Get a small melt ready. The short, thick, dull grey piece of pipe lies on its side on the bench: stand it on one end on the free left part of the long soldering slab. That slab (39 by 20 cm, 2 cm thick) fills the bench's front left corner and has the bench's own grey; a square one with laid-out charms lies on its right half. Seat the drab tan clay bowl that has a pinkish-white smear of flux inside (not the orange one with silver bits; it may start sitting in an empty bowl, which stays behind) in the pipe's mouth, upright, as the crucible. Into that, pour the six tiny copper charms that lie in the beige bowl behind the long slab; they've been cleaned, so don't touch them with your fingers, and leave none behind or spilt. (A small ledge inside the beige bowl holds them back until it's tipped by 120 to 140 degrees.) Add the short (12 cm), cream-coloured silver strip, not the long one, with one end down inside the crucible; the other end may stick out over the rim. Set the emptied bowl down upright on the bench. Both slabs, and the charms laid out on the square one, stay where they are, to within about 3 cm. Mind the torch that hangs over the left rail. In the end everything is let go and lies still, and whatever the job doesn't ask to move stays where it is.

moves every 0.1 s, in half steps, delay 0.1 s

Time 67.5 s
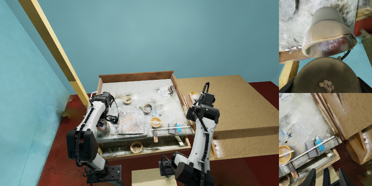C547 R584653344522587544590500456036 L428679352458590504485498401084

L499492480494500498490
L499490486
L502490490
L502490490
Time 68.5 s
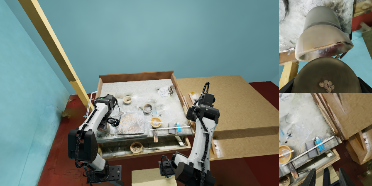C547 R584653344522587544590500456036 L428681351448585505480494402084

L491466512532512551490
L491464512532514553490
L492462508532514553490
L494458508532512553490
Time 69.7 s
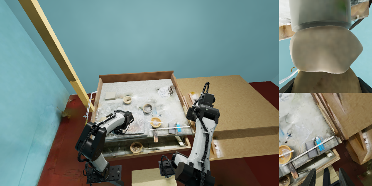C547 R584653344522587544590500456036 L432680350411534530465492407084

L502468500518514535490
L500468500513512525490
L500468502509510518490
L502472502503510516490
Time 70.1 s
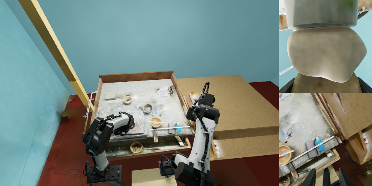C547 R584653344522587544590500456036 L432680350408521533465496406084

L502476502499512516490
L504476504499512516490
L504476504497512516490
L504478504497512514490
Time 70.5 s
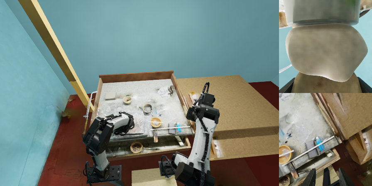C547 R584653344522587544590500456036 L432679350408520533465497406084

L504478504497512514490
L504478504497512514490
L504478504497512514490
L504478504497512514490
L504478504497512514490
L504478504497512514490
L504478504497512514490
L502480502497510514490
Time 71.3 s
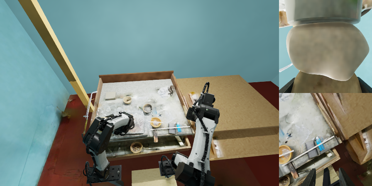C547 R584653344522587544590500456036 L432679350408519535464497407084

L500484500496506510490
L498488498496504508490
L500494498
L500496498
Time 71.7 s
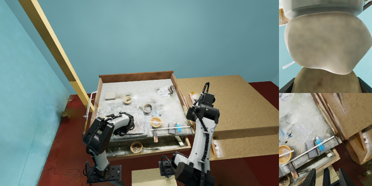C547 R584653344522587544590500456036 L432677351408516537462494408084

L500496498
hold
hold
hold
hold
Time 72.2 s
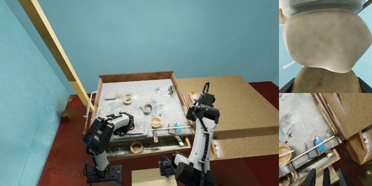C547 R584653344522587544590500456036 L432677351409515537461493408084

hold
hold
hold
hold
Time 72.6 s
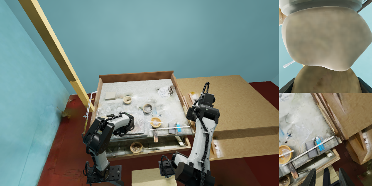C547 R584653344522587544590500456036 L432676351409514538461493408084

hold
L496484502515492485490
L494468504531482473490
L492452510550476460490
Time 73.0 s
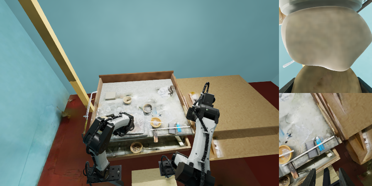C547 R584653344522587544590500456036 L432676351409514538461494408084

L493440514566470451490
L491454518568464449490
L493476522566464449490
L501494534570464445490
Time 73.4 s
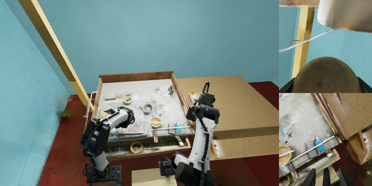C547 R584653344522587544590500456036 L433669355408521534472527408084

L508506544576464443490
L514514555579464440490
L517520563581464440490
L519526567581464440490
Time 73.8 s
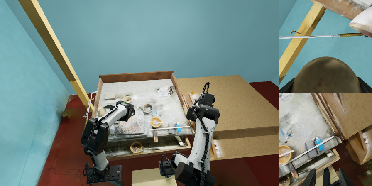C547 R584653344522587544590500456036 L434667360409531529494558419084

L521526571583464440490
L523526577585464440490
L524528581585464440490
L520528587587464438490
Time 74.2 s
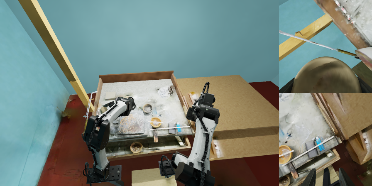C547 R584653344522587544590500456036 L436670368413540528519580443084

L518528591589466438490
L512538590589466438490
L508544590587468440490
L504546596589468440490
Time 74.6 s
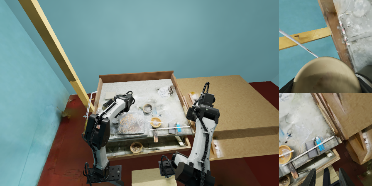C547 R584653344522587544590500456036 L437674376418549530544587477084

L500546600591470440490
L495544606593472438490
L491540613597474438490
L485534619601476437490
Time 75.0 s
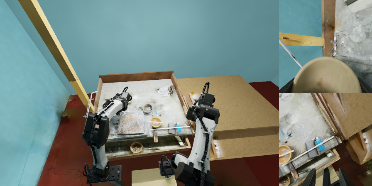C547 R584653344522587544590500456036 L435682384424555535562578512084

L481526623603478437490
L478522627605480439490
L474518629607482439490
L472514629610484441490
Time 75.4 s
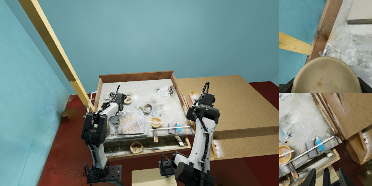C547 R584653344522587544590500456036 L429691393431557545572553545084

L470508629612484441490
L471512625608486445490
L473516619606488449490
L486508597586496462490
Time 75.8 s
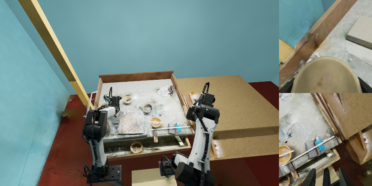C547 R584653344522587544590500456036 L423702403436553555572519567084

L497492578569502473490
L505468568555506482490
L505454564549506486490
L502476538528504491490
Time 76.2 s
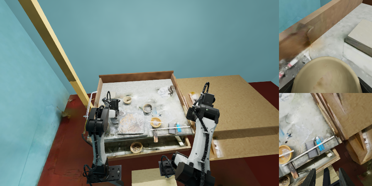C547 R584653344522587544590500456036 L422710407438550561570501571084

L499504512508502496490
L498502510506502498490
L499498514510502498490
L499490522514502497490
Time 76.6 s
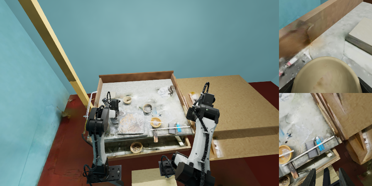C547 R584653344522587544590500456036 L421712407438551560570502571084

L499488522514502497490
L499488522514502497490
L499488522514502497490
L499488522514502495490
L497490522514502495490
L499488522514502497490
L501488522514502497490
L501488522514502497490
L501490522514502497490
L499488522514502497490
L499488522514502497514
L501488522514502497511
L499488522514502497510
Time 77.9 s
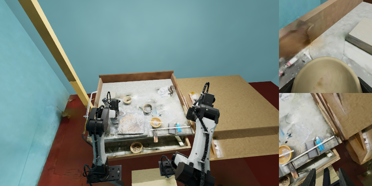C547 R584653344522587544590500456036 L421712407438551560570502571088

L501486522514502495500
L499486522516502495500
L501486522516502495500
L514448505516502497500
L530410489514500499500
L567388475508520500500
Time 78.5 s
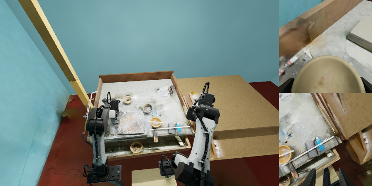C547 R584653344522587544590500456036 L422713405437552558570504572093

L607362477506540500500
L625380478502558502500
L629414482494568504500
L629448482488576505460
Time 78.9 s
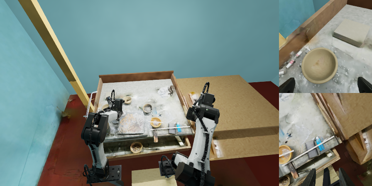C547 R584653344522587544590500456036 L436698398446552566580508560093

L631460484484580507460
L638456486488584505460
L642448488490586502468
L646436494494586500477
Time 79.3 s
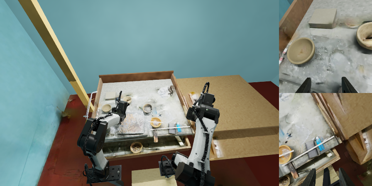C547 R584653344522587544590500456036 L453697392466560572594520528038

L648426499496588500492
L650428497496588500500
L654424497496588498500
L654438493494588496500
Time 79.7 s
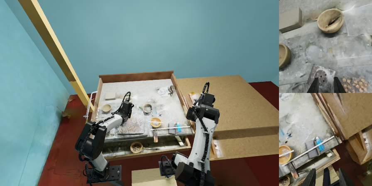C547 R584653344522587544590500456036 L470696387489569571596526489023

L654454485488588499500
L651458479486588497500
L653462477484590497500
L651470471482590497500
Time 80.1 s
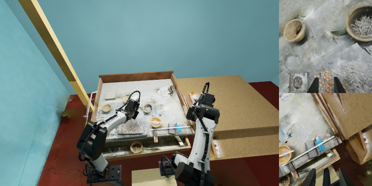C547 R584653344522587544590500456036 L488693382510577562584527453023

L649474465482590497500
L646474460480590497500
L646474458480588495500
L644474454478588493500
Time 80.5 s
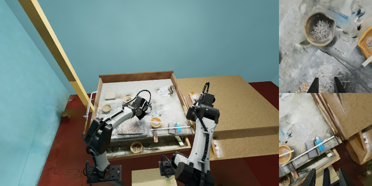C547 R584653344522587544590500456036 L506693377525586544558522422023

L640476450476588493500
L636480444474588493500
L631482440472586493500
L621500437472582493500
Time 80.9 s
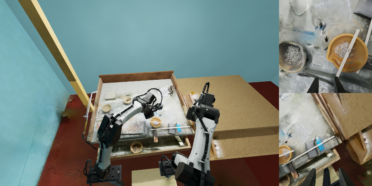C547 R584653344522587544590500456036 L524692372533592521525513404023

L611516435472576491500
L578522449479556487500
L551516466489536480500
L533504481495522478500
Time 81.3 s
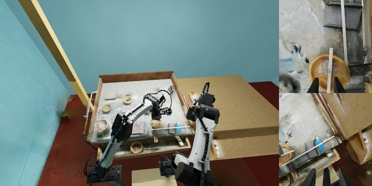C547 R584653344522587544590500456036 L537697365531595500495502400023

L534498493499516476500
L530494503499508480500
L522496507499502484500
L524492507499502484500
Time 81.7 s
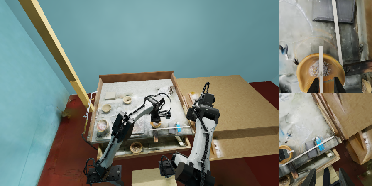C547 R584653344522587544590500456036 L535702362528596495492498400023

L524492507499504482500
L528490509501504482500
L528490507501504482500
L528490509501504482500
L528490509501504482500
L530488509501504482500
L530488509501504482500
L528488509501504482500
L528488511501504482500
L528488509501504482500
L530488509501504482500
L530488509501504482500
L551500514503506472500
L571512519504508462500
L571518519504508462500
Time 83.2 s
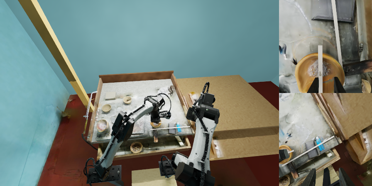C547 R584653344522587544590500456036 L535703362528596495492498400022

L565514517502508464500
L557508514503508468500
L550502510501506470500
L534502506499506478500
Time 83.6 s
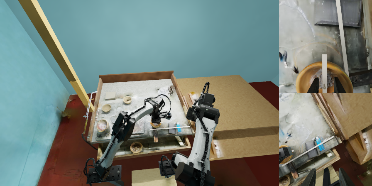C547 R584653344522587544590500456036 L538707363532595497491500400022

L522500505499504486500
L522498505499504486500
L524496505499504486500
L526496507499504486500
L526496507499504486500
L526496507499504486500
L526496509499504484500
L526494509501504484500
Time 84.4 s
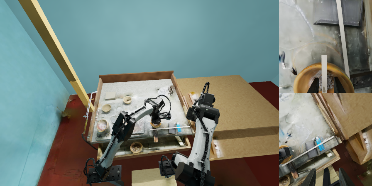C547 R584653344522587544590500456036 L537708363532595497491499400022

L526492509501504484500
L526490507501504484500
L524492507501504486500
L526492507501504484500
L524492507501504484500
L524492507501504484500
L525496511503504488500
L523502515506502490500
L523502517505502488495
L523502517505502488495
L525498515505502488493
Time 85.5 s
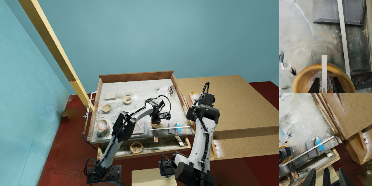C547 R584653344522587544590500456036 L537709363532595497491499400019

L523498513505502488493
L523498513503502488493
L523498511503502488495
L523498511503502488495
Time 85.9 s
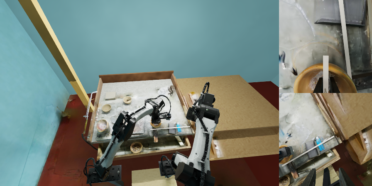C547 R584653344522587544590500456036 L537709364532595497491500400009

L523500511503502488495
L523498511503502488495
L523498511503502488495
L523498511503502488495
L523444511505502486506
L523388511507502484500
L488360511507494476500
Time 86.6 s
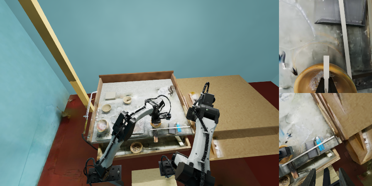C547 R584653344522587544590500456036 L538708364532595498491501400006

L450350504505486470500
L395368491501478470500
L368374496505470466500
L360388502510468462500
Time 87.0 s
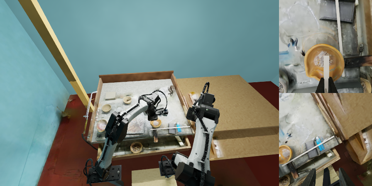C547 R584653344522587544590500456036 L527694363536593501499502400006

L368400504516468459500
L374408508520472457500
L374414508522476459500
L370420500520478461500
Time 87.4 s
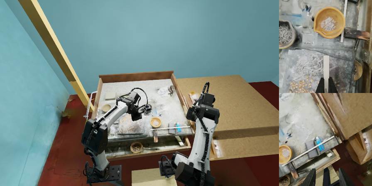C547 R584653344522587544590500456036 L499685362543590511521502402006

L365426490518480463500
L365430486518480465500
L367432484519482467500
L369438480519482467500
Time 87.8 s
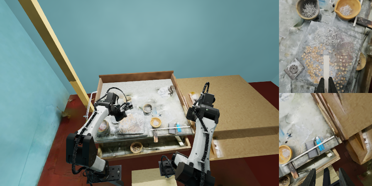C547 R584653344522587544590500456036 L472678362548584526541504409006

L371442478519482467500
L385480483519486469500
L400512492521490473500
L452530496519502479500
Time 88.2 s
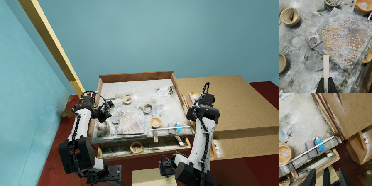C547 R584653344522587544590500456036 L446676361550578538559501419006

L490532504519508483500
L513516511520512489500
L515502515522510491500
L515492513518508493500
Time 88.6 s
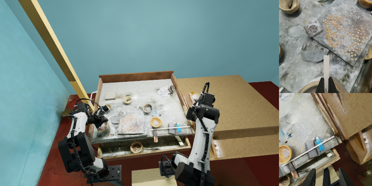C547 R584653344522587544590500456036 L440684358553576537560497420006

L514492505512506493500
L514486505510506494500
L512484507512506493500
L512484507512506493500
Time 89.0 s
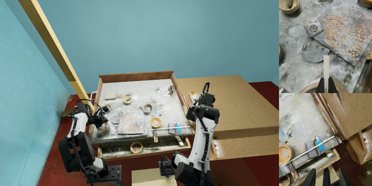C547 R584653344522587544590500456036 L440685358553576538560498420006

L512484507512506493500
L512484507512506493500
L512484507512504493500
L512484507510504494500
L510486508510504494500
L510486508508504496500
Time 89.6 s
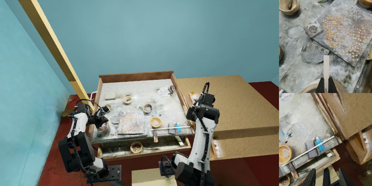C547 R584653344522587544590500456036 L441685358554575538559498420006

L508486508508504496500
L508486508508502496500
L508486508508502496500
L508486508508502496500
L508486508508502496500
L508486508508502496500
L506488506508502496500
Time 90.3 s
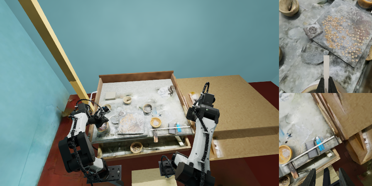C547 R584653344522587544590500456036 L441685358554575538559498419006

L504490504506502498500
L502492502
L500494502
L500494502
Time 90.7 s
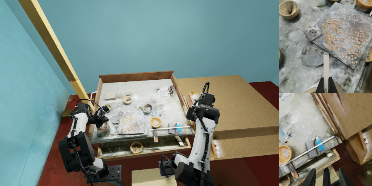C547 R584653344522587544590500456036 L442684359556573539558499419006

L500494502
L500494502
L500496502
L500496500
L500496500
L500496500
L500496500
L500496500
L494498492498498508500
L485502485493496514500
L487504483493496514500
L487504485493496512500
L492506490494498508500
L494508498496498504500
